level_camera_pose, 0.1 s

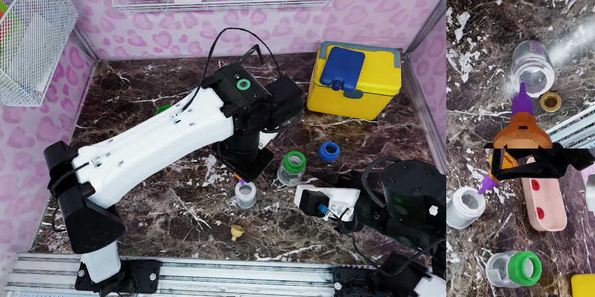R 136 475 165, -56 58 59, 23 -57 78, 27. L -2 514 214, -2 100 -1, 75 1 -67, 36. Camera 699, -7 88 46, 100 8 0
R534619291444558559523443578027 L499628304498600499575501433036

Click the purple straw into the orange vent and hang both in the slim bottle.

L501633301498600500575501433000
